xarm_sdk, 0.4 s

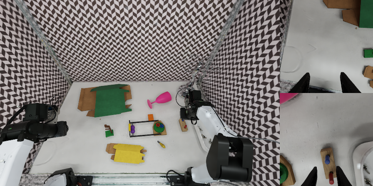R 342 -338 94, 33 -3 -94, -9 -100 0, 34. L 212 350 197, 39 9 -92, 21 -98 0, 51. Camera -42 -53 797, 64 0 -77, 0 -100 -1
right.set_servo_cartesian([342.4, -337.6, 93.9, 179.9, -19.5, -5.4])
right.set_gripper_position(316)
left.set_servo_cartesian([211.8, 350.3, 196.8, -179.8, -23.7, 12.0])
left.set_gripper_position(478)

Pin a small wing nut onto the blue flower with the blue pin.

right.set_servo_cartesian([343.1, -336.9, 72.0, 180.0, -19.5, -5.1])
right.set_gripper_position(313)
left.set_servo_cartesian([211.8, 350.4, 196.9, -179.9, -23.7, 12.0])
left.set_gripper_position(466)
